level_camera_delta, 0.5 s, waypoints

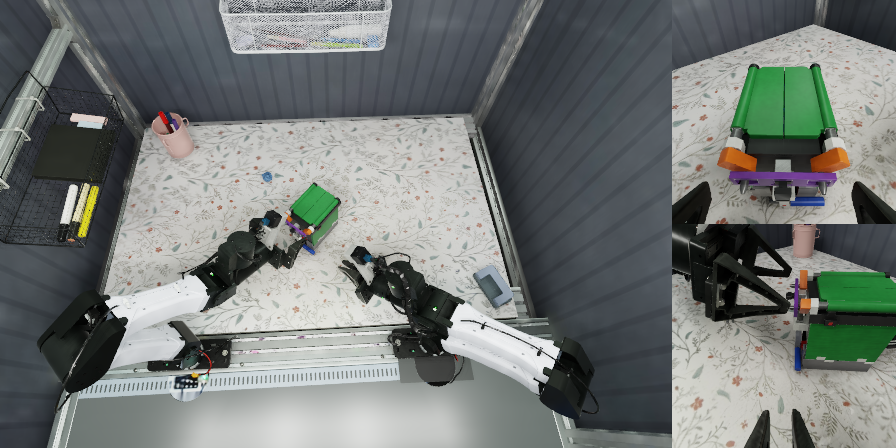R 26 830 313, -77 35 53, 57 0 82, 15. L -118 827 407, 57 36 74, 79 0 -61, 92. Camera 965, 0 89 46, 100 0 0

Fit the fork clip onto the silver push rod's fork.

R500500500500500500501 L460523479470483497481
